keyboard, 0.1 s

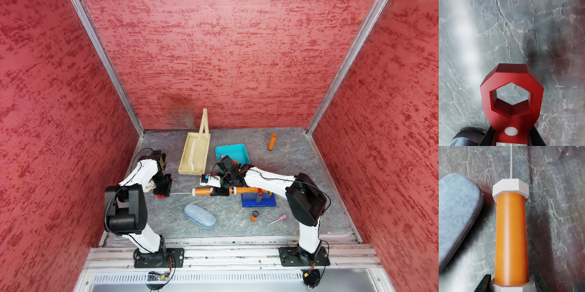R -38 805 384, -63 78 -1, -3 -1 100, 36. L -259 823 382, 8 99 -8, -1 8 100, 26. Camera 888, 0 77 64, 100 0 0

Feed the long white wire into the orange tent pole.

R> x36 L> d3 x26
